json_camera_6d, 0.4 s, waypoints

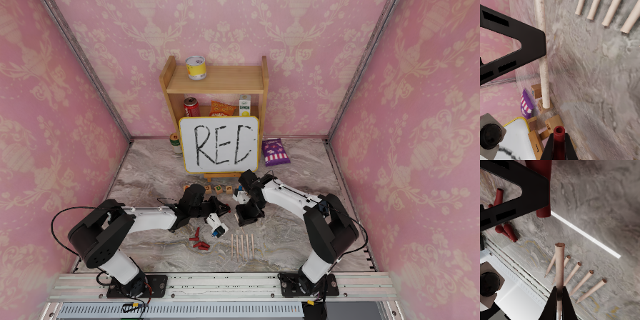R 5 251 820, -41 73 55, 81 1 58, 5. L -54 205 871, 78 12 61, -49 72 49, 11. Camera 874, -1 -63 -78
{"right": {"position": [0.005, 0.251, 0.820], "rotation": [-0.418, -0.684, 0.598, 0.812, 0.013, 0.583], "gripper": 0.005}, "left": {"position": [-0.054, 0.205, 0.871], "rotation": [0.379, 0.684, -0.623, -0.491, 0.720, 0.491], "gripper": 0.011}}

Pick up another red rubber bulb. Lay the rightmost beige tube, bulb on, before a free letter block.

{"right": {"position": [0.000, 0.245, 0.816], "rotation": [-0.427, -0.691, 0.584, 0.793, 0.025, 0.609], "gripper": 0.001}, "left": {"position": [-0.048, 0.195, 0.865], "rotation": [0.365, 0.692, -0.622, -0.465, 0.715, 0.522], "gripper": 0.007}}
